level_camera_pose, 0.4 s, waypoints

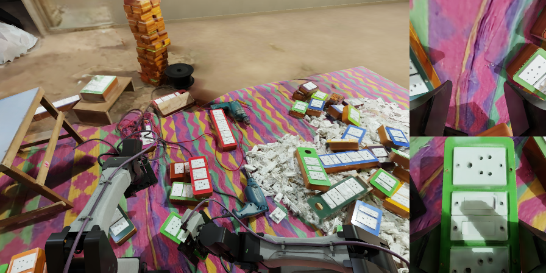R -61 726 222, -75 50 43, 49 -1 87, 81. L -248 688 388, -15 91 38, 87 -6 49, 69. Camera 816, -1 72 70, 100 2 0
R485681306425550543549499587081 L438672347485591538587494549069

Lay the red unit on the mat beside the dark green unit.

R485681306425550543549499587065 L473664365493586551596491527070
